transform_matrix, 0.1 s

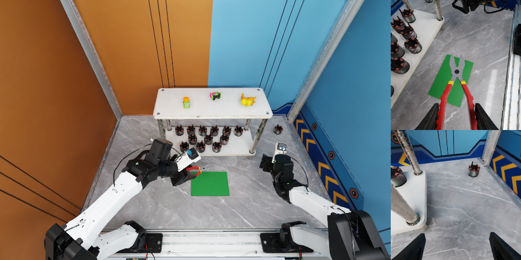R 342 -311 120, 87 -21 -44, -23 -97 1, 79. L 214 82 218, 25 -71 -65, -94 -34 0, 46. Camera -133 65 874, 66 0 -76, 0 -100 0
right matrix: 0.432 -0.225 0.873 0.342 -0.087 -0.974 -0.208 -0.311 0.897 0.014 -0.441 0.120; gripper: 0.079
left matrix: 0.224 -0.941 0.254 0.214 -0.614 -0.338 -0.713 0.082 0.757 0.004 -0.654 0.218; gripper: 0.046

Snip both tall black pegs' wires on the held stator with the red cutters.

right matrix: 0.420 -0.294 0.858 0.391 -0.123 -0.956 -0.267 -0.351 0.899 0.006 -0.438 0.103; gripper: 0.080
left matrix: 0.223 -0.941 0.253 0.214 -0.614 -0.338 -0.713 0.082 0.757 0.004 -0.654 0.218; gripper: 0.045
